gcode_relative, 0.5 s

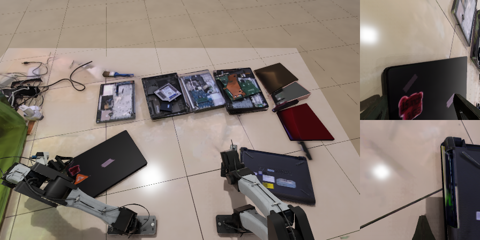R 242 -231 51, 50 -25 -83, -18 -97 18, 0. L 256 575 57, 66 -35 -66, 39 -60 70, 86. Camera -99 30 948, 57 -1 -82, -1 -100 0

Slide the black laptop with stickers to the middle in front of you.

T2 G91 G1 X8.5 Y-9.4 Z-4.1 A1.2 B1.3 C-2.0 S85.6
